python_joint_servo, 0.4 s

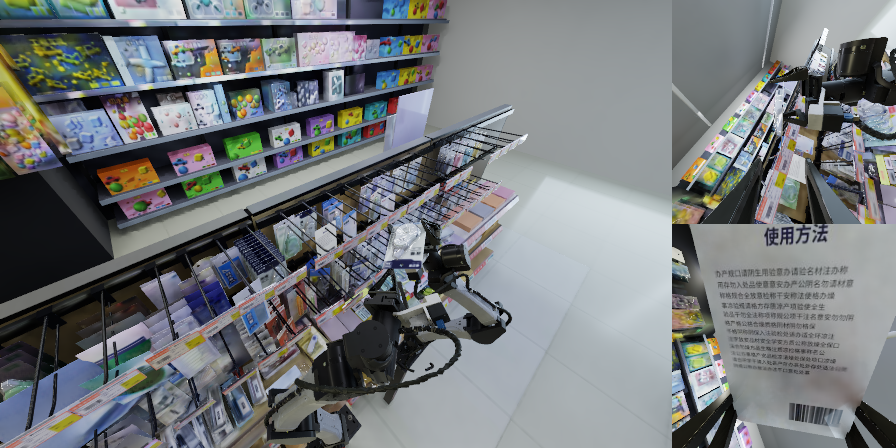R joints 26 45 75 27 -15 -93, 105 -129 675, 35 46 82, -78 -34 53, 88. L joints -122 71 126 -41 -62 75, 33 5 637, 50 -86 12, -34 -33 -88, 46. Camera -133 322 1082, 58 -51 -64, -66 -75 0
right.servo_j([0.461, 0.782, 1.315, 0.469, -0.261, -1.617])
right.gripper.move(0.088)
left.servo_j([-2.128, 1.235, 2.202, -0.710, -1.076, 1.316])
left.gripper.move(0.046)

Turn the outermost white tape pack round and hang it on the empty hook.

right.servo_j([0.462, 0.785, 1.309, 0.478, -0.260, -1.619])
right.gripper.move(0.082)
left.servo_j([-1.940, 1.381, 2.412, -0.846, -0.874, 1.273])
left.gripper.move(0.038)
